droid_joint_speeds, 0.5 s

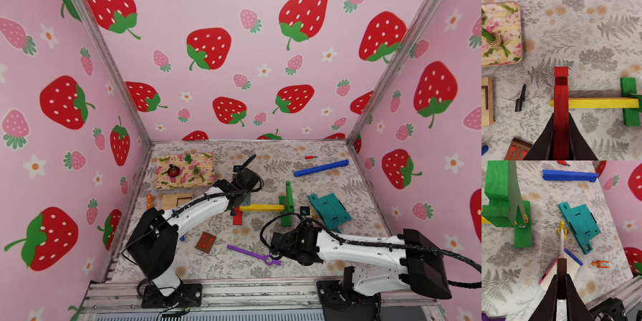R joints 69 79 48 -69 44 76, 171 -186 116, 59 -38 -71, -18 -92 34, 13. L joints -44 96 72 -41 -19 -36, 325 75 131, 51 -4 -86, -5 -100 1, 16. Camera -107 71 893, 63 -1 -78, -2 -100 0

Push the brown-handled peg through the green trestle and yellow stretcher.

[0.13, 0.52, 0.02, 0.41, 0.05, -0.12, 1.00, 0.00, 0.00, 0.00, 0.00, 0.00, 0.00, 1.00]
